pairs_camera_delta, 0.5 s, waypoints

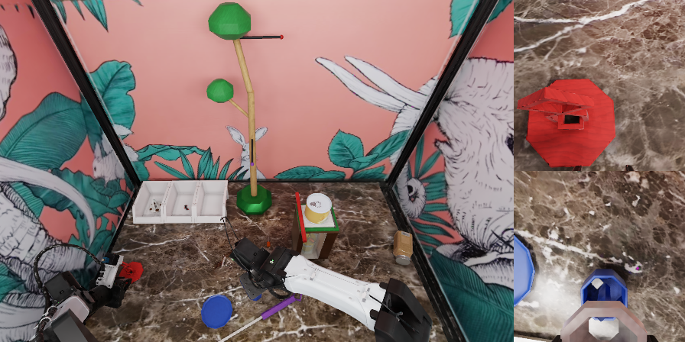R -4 328 759, -18 47 86, 83 -40 39, 45. L -422 353 815, 18 1 98, 98 13 -18, 23. Camera 882, -1 -70 -71

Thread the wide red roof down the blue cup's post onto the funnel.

R: position x=+0 y=+1 z=+1 rotation rx=+0.2 ry=-0.1 rz=+0.2 grip=-45 | L: position x=-19 y=-23 z=+0 rotation rx=+3.6 ry=-2.2 rz=-0.8
